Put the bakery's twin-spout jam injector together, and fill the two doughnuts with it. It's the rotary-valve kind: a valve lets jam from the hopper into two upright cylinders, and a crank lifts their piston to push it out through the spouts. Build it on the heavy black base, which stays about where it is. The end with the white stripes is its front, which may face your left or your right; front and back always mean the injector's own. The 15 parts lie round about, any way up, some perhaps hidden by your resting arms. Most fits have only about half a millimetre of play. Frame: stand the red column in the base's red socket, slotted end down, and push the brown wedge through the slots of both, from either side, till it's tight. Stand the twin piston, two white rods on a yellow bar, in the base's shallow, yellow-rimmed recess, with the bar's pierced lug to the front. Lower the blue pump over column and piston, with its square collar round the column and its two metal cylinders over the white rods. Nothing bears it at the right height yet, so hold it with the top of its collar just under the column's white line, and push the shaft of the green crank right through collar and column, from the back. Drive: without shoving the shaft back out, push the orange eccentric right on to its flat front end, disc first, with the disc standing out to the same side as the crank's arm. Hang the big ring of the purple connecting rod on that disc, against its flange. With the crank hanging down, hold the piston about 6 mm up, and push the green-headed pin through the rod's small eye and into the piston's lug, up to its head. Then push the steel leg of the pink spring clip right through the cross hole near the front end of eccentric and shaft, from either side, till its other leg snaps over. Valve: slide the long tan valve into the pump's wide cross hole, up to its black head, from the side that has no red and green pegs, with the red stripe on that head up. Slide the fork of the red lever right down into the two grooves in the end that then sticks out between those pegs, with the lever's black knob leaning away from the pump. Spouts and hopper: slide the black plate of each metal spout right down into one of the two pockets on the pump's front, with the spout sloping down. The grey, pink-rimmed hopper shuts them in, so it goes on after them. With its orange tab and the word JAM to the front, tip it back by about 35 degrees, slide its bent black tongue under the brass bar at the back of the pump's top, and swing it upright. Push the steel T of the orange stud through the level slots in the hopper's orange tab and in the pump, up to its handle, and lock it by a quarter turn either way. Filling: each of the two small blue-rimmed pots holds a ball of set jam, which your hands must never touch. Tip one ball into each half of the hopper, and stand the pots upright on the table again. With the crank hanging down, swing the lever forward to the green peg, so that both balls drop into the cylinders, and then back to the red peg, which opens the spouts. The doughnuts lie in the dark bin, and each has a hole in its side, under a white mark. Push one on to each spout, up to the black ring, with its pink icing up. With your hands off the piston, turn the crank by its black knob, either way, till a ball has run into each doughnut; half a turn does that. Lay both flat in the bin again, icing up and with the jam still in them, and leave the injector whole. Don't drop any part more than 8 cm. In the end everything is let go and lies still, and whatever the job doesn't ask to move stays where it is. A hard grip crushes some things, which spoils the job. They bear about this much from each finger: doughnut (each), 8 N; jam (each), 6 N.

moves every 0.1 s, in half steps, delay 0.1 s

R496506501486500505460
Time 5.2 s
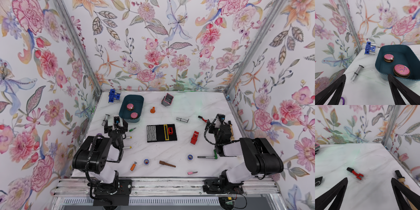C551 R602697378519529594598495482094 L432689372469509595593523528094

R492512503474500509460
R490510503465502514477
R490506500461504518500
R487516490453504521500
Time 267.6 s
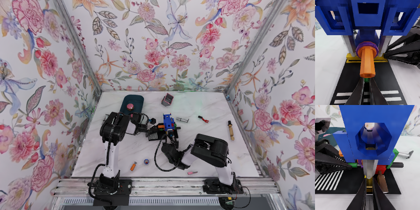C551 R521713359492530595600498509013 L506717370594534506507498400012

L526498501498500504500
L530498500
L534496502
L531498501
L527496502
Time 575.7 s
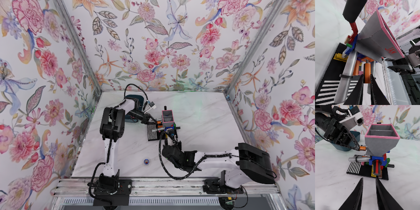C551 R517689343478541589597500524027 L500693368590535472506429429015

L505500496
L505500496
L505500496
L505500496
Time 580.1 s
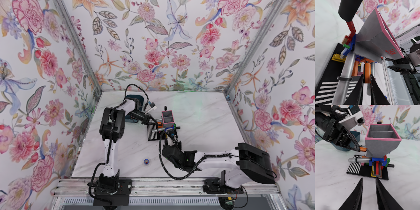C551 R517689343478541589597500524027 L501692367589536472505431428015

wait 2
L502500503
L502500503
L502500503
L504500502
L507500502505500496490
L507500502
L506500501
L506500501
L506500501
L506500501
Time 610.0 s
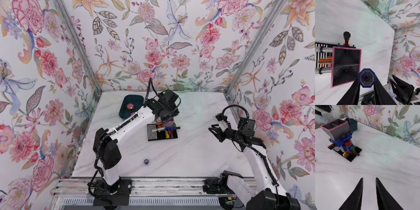C551 R580676352449557564578500563027 L526664367542579545582445519028

L491516514498488507490
L493516513498490507490
L494516512498492507490
L494516512498492507490
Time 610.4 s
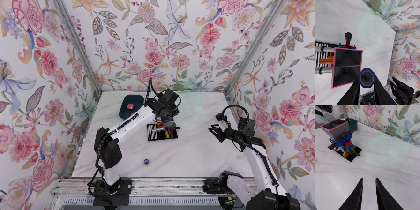C551 R580676352449557564578500563027 L525664368541579546581446520028

L496514511498494507490
L496510508499494506490
L496504505
hold
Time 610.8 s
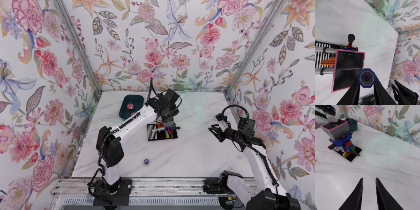C551 R580676352449557564578500563027 L525666369537581546582449524028

hold
hold
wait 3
L502500499490502487490
L500502500481502475490
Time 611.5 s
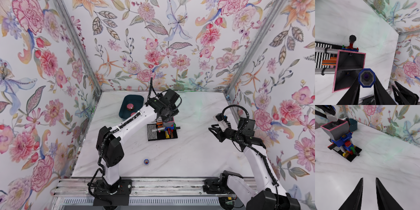C551 R580676352449557564578500563027 L524666369537581546582448524028

L500504500472502463490
L505506496470504457490
L512508489468506454490
L518500484468508451490
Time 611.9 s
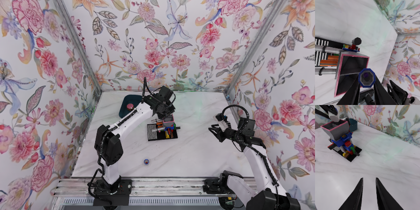C551 R580676352449557564578500563027 L522669371548580536573441535028

L518490484468508449490
L518484484469508446490
L516484485469508446490
L515480483469510446490
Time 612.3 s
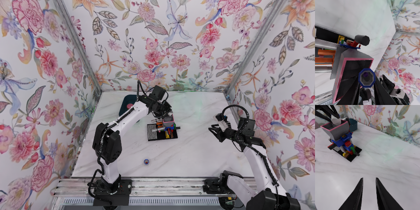C551 R580676352449557564578500563027 L522670372564573524559434546028

L514480482470510447490
L514480482469510446490
L515478483472510451490
L515474483475510454490
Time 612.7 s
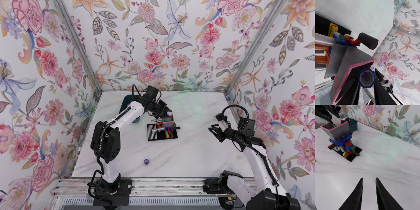C551 R580676352449557564578500563027 L521670372578561513544431557028

L515472486477510457490
L512478486476510458490
L507484487474510459490
L506488488475508461490
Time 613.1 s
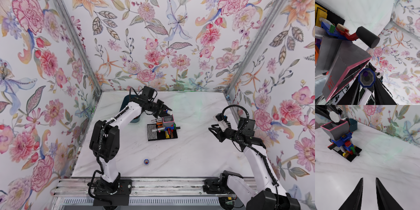C551 R580676352449557564578500563027 L522667372588548508532431564029

L504490489475510461490
L504490489475510461490
L504488489481510469490
L506488488489510478490
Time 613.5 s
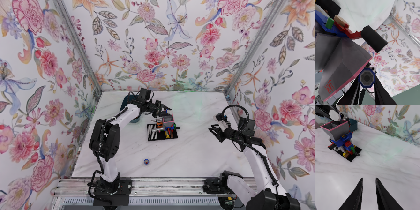C551 R580676352449557564578500563027 L521667373594535503522435572029

L506488485496510485490
L505492484497508490490
L503498485498508491490
L502500483497508492490
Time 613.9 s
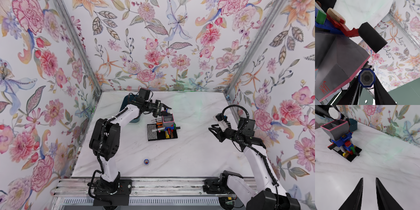C551 R580676352449557564578500563027 L522666373595531502520435573029

L502500486498506494490
L501498492499504496490
L501496494
L500496497
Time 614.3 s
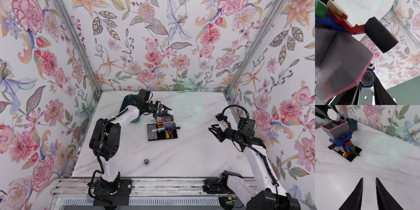C551 R580676352449557564578500563027 L522666371596529499520435573029

hold
hold
hold
L505494496507500510490
L510490493515500516490
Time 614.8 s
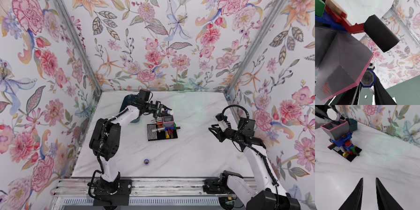C551 R580676352449557564578500563027 L522666371596529499521435573029

L510484493522498526490
L513474490527498529490
L508468484534500532490
L502464476539500531490
